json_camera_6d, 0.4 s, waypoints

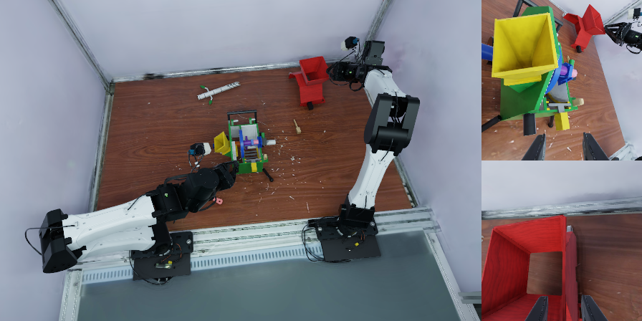R 352 -344 1056, -38 -33 86, 92 -8 38, 26. L -31 16 826, 50 -48 72, 71 -25 -66, 29. Camera 936, -2 -46 -89
{"right": {"position": [0.352, -0.344, 1.056], "rotation": [0.060, -0.940, -0.335, 0.922, -0.077, 0.381], "gripper": 0.026}, "left": {"position": [-0.031, 0.016, 0.826], "rotation": [-0.494, -0.842, -0.215, 0.708, -0.246, -0.662], "gripper": 0.029}}

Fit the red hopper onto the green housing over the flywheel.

{"right": {"position": [0.338, -0.359, 1.084], "rotation": [0.059, -0.939, -0.338, 0.924, -0.076, 0.375], "gripper": 0.024}, "left": {"position": [-0.031, 0.016, 0.826], "rotation": [-0.492, -0.843, -0.216, 0.710, -0.245, -0.660], "gripper": 0.029}}
